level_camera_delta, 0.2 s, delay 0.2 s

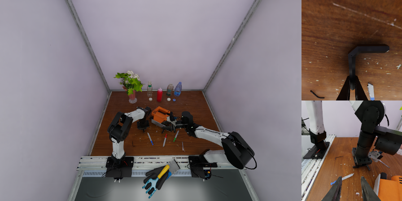R 98 712 333, -97 22 3, 3 0 100, 34. L -60 875 371, 0 99 -13, 99 2 17, 8. Camera 895, 1 78 63, 100 -1 0

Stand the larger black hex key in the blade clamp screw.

R500500500500500500499 L503471504503500498495
